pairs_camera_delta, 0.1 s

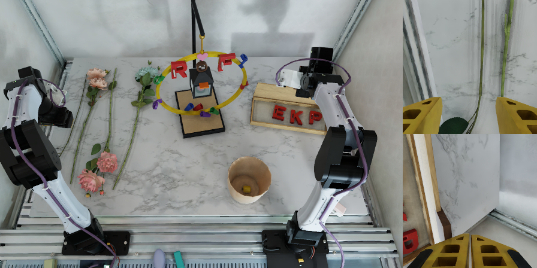R 352 -184 1007, 11 -21 97, 13 -97 -22, 0. L -488 -35 1000, -8 35 93, 99 11 5, 43. Camera 950, 1 -50 -87

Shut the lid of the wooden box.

R: position x=-9 y=+60 z=+13 rotation rx=-3.4 ry=-0.3 rz=+1.4 | L: grip=-1
